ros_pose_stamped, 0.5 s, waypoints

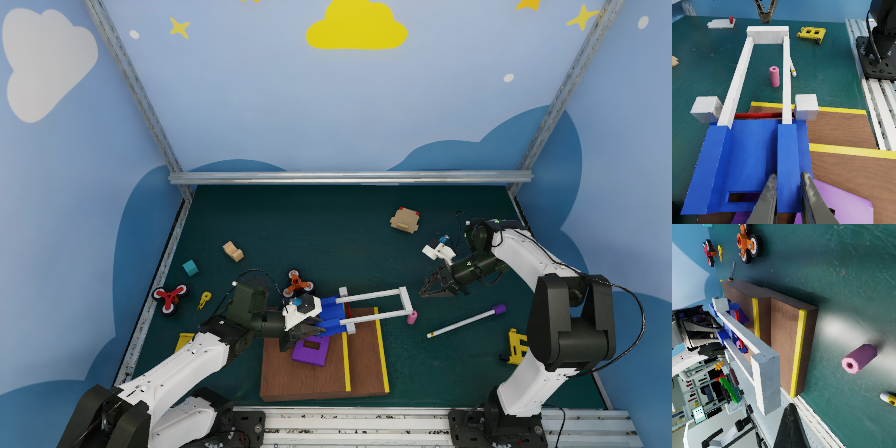R 266 -165 144, -15 77 -62, 10 -61 -79, 0. L 191 84 126, 15 -88 -46, -98 -18 1, 15. Camera -126 36 892, 63 1 -78, 0 -100 -1
right_pose: {position: {x: 0.2658, y: -0.1654, z: 0.1438}, orientation: {x: -0.896, y: -0.077, z: 0.047, w: 0.434}}
right_gripper: {position: 0.0000}
left_pose: {position: {x: 0.1905, y: 0.0844, z: 0.1256}, orientation: {x: 0.656, y: -0.545, z: 0.398, w: 0.338}}
left_gripper: {position: 0.0149}

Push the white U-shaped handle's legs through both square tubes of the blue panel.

right_pose: {position: {x: 0.2630, y: -0.1542, z: 0.1487}, orientation: {x: -0.877, y: -0.078, z: 0.047, w: 0.472}}
left_pose: {position: {x: 0.1905, y: 0.0844, z: 0.1256}, orientation: {x: 0.657, y: -0.544, z: 0.398, w: 0.338}}
left_gripper: {position: 0.0000}
